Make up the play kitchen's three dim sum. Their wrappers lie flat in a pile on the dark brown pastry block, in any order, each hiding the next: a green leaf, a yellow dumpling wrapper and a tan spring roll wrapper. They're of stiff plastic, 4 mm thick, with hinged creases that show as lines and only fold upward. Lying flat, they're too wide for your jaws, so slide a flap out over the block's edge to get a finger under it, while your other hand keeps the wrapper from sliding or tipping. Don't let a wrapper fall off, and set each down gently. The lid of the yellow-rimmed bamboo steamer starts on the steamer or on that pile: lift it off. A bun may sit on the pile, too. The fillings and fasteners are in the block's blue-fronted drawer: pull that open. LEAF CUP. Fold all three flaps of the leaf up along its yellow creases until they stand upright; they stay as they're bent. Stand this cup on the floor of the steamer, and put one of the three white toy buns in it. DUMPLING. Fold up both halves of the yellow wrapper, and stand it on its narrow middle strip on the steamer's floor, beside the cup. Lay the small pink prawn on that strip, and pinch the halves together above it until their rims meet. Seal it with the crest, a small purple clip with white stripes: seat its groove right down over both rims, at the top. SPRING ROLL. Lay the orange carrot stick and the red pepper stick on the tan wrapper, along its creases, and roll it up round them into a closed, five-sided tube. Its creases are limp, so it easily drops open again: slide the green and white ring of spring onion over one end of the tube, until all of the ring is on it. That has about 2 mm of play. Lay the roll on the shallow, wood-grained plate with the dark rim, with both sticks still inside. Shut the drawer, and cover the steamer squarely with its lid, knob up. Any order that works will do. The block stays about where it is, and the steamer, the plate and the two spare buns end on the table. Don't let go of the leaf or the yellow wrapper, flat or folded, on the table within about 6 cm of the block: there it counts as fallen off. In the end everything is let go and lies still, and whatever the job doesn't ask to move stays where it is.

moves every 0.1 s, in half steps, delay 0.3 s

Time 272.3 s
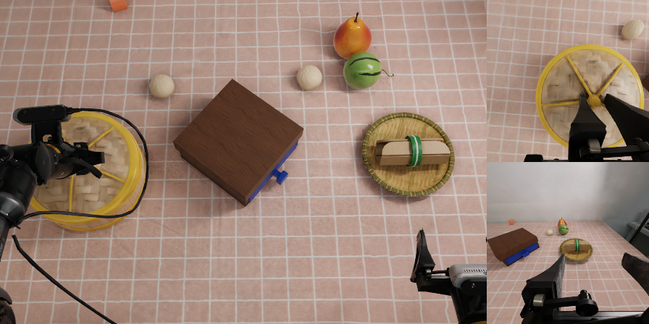C569 R576693294501530595600499500099 L419715336497591542600500507034

L500500500500500500490
L499500498499500498490
L499500498499500498492
L499500498500500500492
L502500499500500500495
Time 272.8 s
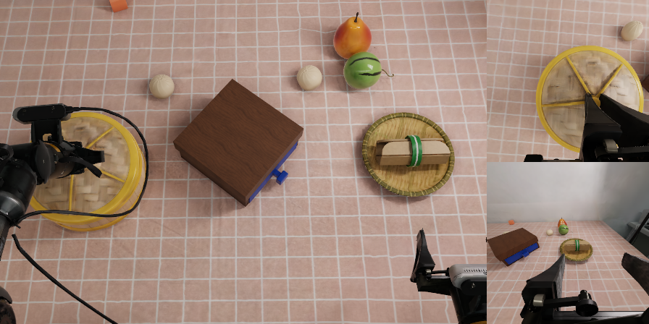C569 R576693294501530595600499500099 L419715337497591542600500507016

L502500499500500500495
L499500503497500499505
L499498507494500501500
L501498506
L500496504
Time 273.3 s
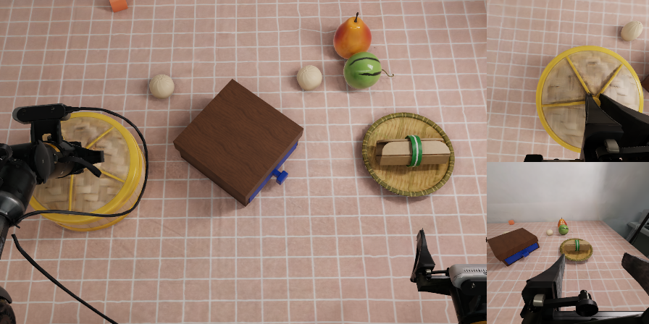C569 R576693294501530595600499500099 L419715337497591542600500507015

L499496503
hold
hold
L501496502
hold
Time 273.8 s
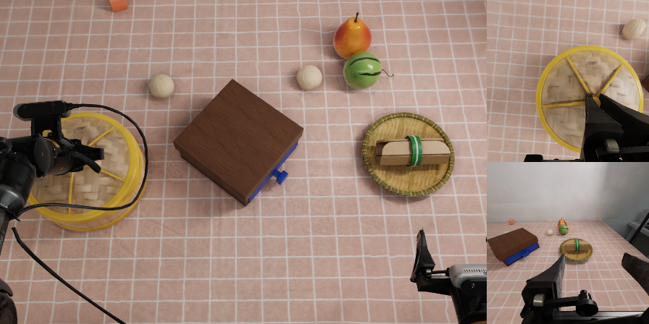C569 R576693294501530595600499500099 L419715337497592539600500507015

hold
hold
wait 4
L501500502502500499530
L501500502502500499530
L500500500500500500518
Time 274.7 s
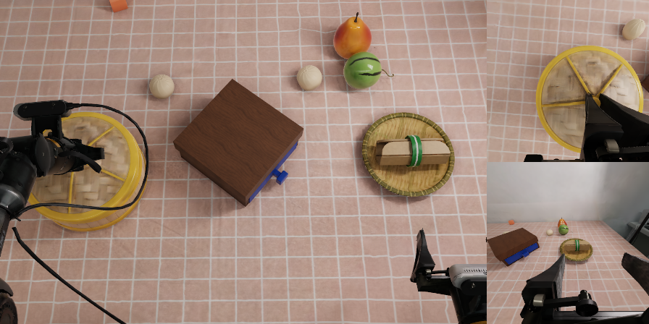C569 R576693294501530595600499500099 L419715337497592539600500507015

hold
hold
hold
hold
L499472498
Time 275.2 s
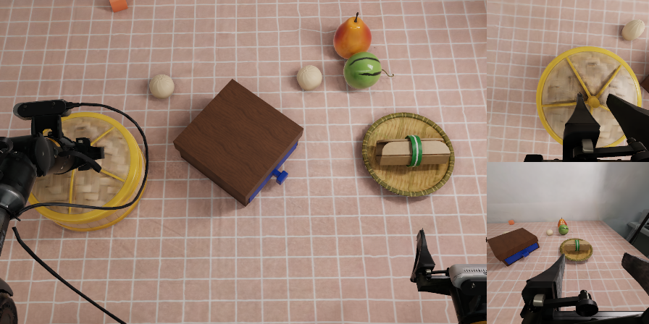C569 R576693294501530595600499500099 L419714338497592540600500507044

L499442494502500499500
L502440464506496499500
L504450435511494500500
L505472428510492498500
L505486423512492497540
L506490421516492497540
L507488416521492497540
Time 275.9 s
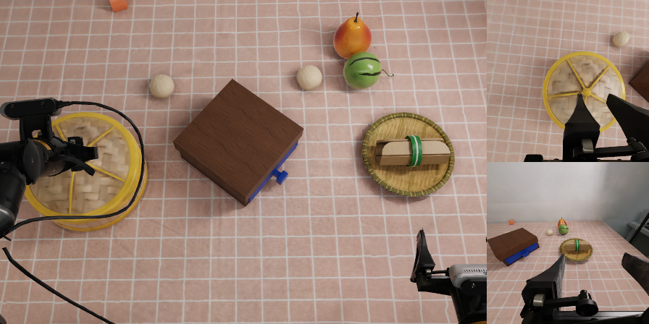C569 R576693294501530595600499500099 L420704333497589545600500509044

L505494443515494500521
L505494443519494498508
L506492434525494498500
L506492430527494497500
L507490427533494496500
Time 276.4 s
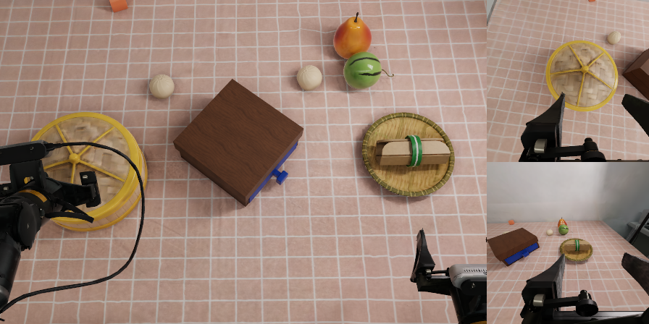C569 R576693294501530595600499500099 L421701318495583555599497513099

L507490427537494495500
L505494447527496497500
L504494455529498496500
L505488456531498497500
L504496459527498497500
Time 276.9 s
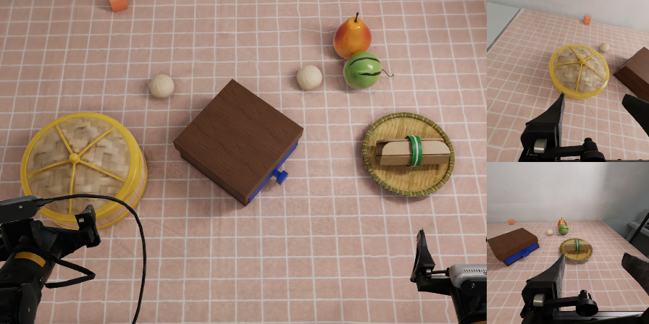C569 R576693294501530595600499500099 L422698303495569572598491516099

L502494466526498495500
L502496471524498494500
L504498474522498495500
L502498479519498494500
L501502487512498497500
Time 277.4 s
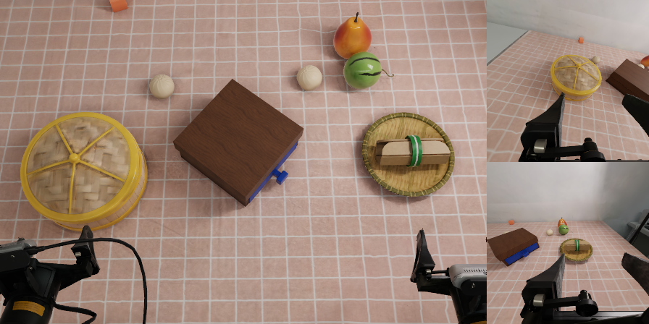C569 R576693294501530595600499500099 L423695295495552585598486514099

L501502487512498497500
L501502487515500495500
L502502484517500495500
L502502486517500495500
L500502491510500498500
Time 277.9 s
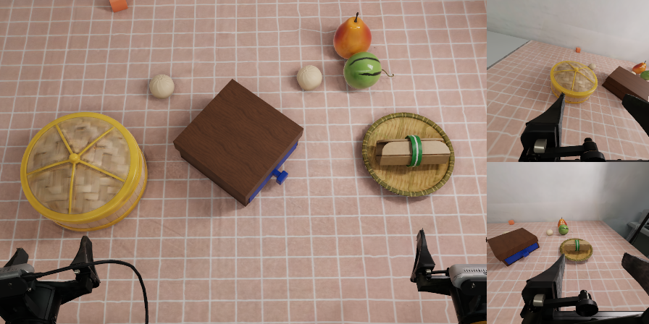C569 R576693294501530595600499500099 L424693291495541591598483513099

L498504496
L499506498
L498508501
L498508501
L500508500
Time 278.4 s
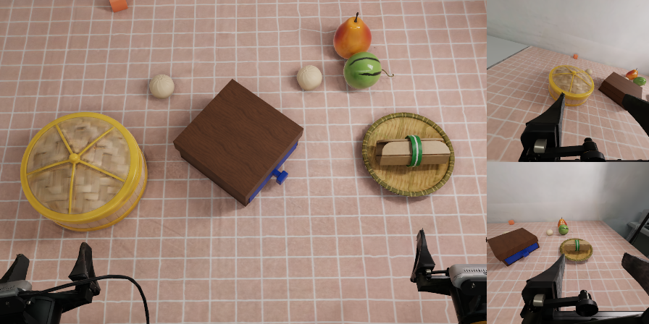C569 R576693294501530595600499500099 L424692289496532595597479511099

L500506500
hold
hold
hold
hold
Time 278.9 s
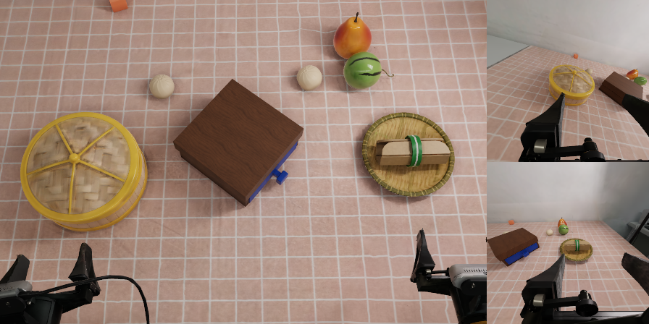C569 R576693294501530595600499500099 L424693289496533594597479511099

hold
hold
hold
hold
hold
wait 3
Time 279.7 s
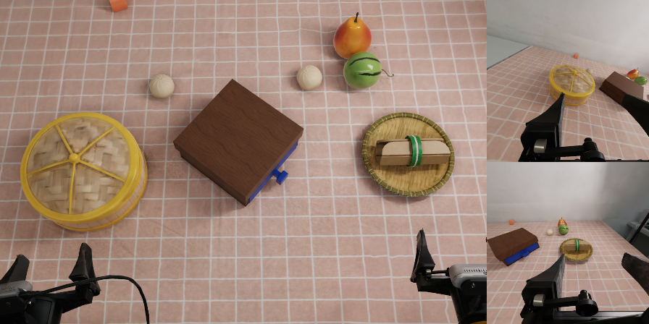C569 R576693294501530595600499500099 L424693289496533594597480511099

hold
hold
hold
hold
hold
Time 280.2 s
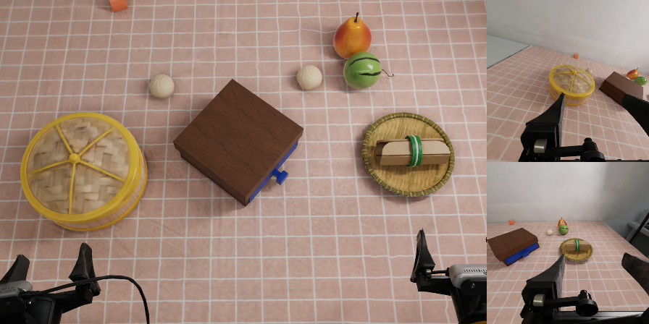C569 R576693294501530595600499500099 L424693289496533594597480511099

done
